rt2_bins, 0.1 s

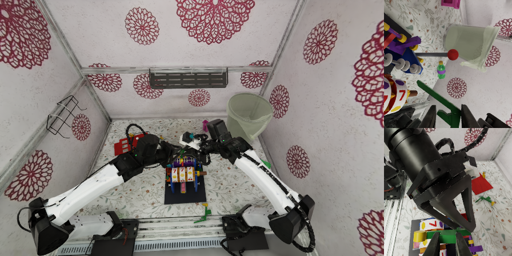R 235 -34 321, 16 85 -51, 99 -12 10, 19. L 263 -2 286, 50 -71 -50, 43 -29 85, 27. Camera -116 -46 884, 65 -3 -76, -4 -100 0

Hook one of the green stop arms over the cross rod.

0 128 128 128 128 128 128 255 128 128 128 128 128 128 126
